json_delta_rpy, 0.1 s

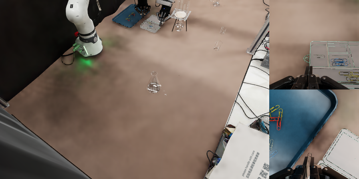R 127 -30 49, -1 0 -100, 84 53 -1, 7. L 299 -40 27, 0 -64 -77, -100 1 0, 2. Camera 845 -1142 900, -36 44 -82, 83 55 -7

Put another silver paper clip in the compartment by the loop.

{"right": {"position": {"x": 11.7, "y": -4.1, "z": 1.0}, "rotation": {"roll": -0.1, "pitch": -0.1, "yaw": 4.1}}, "left": {"grip": 0.00}}
